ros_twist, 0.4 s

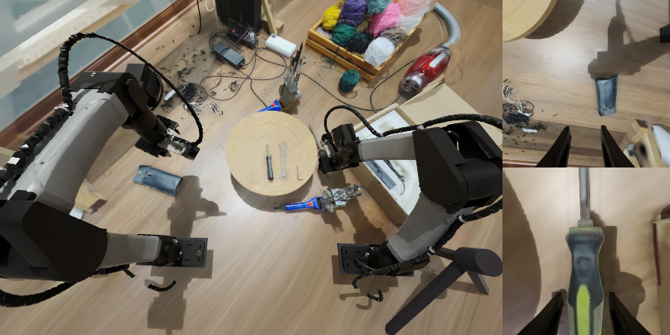R 332 -235 17, 13 4 -99, 27 -96 0, 52. L 289 307 258, -1 1 -100, -92 39 1, 35. Camera 77 57 762, 31 3 -95, 3 -100 -2

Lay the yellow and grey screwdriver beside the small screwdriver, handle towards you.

right_twist: {linear: {x: 0.001, y: -0.001, z: -0.001}, angular: {x: 0.00, y: 0.00, z: 0.00}}
right_gripper: {position: 0.012}
left_twist: {linear: {x: 0.000, y: 0.000, z: 0.000}, angular: {x: 0.00, y: 0.00, z: 0.00}}
left_gripper: {position: 0.036}
